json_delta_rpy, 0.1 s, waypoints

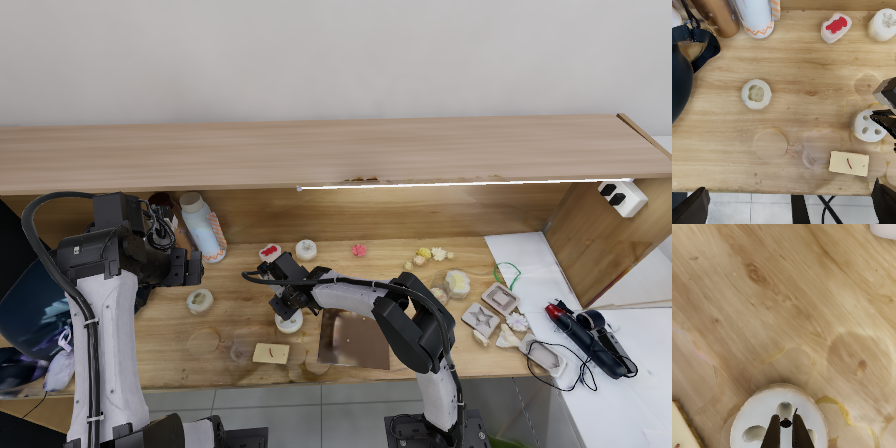R 333 111 80, 37 39 -84, 74 -67 1, 6. L 274 291 327, 50 1 -86, 0 -100 -1, 92. Camera -127 -5 864, 69 -5 -72, -7 -100 0

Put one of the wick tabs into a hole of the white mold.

{"right": {"position": {"x": -4.1, "y": -5.0, "z": -30.1}, "rotation": {"roll": -2.7, "pitch": 2.8, "yaw": 0.3}, "grip": 0.01}, "left": {"position": {"x": 0.1, "y": 0.0, "z": 0.1}}}
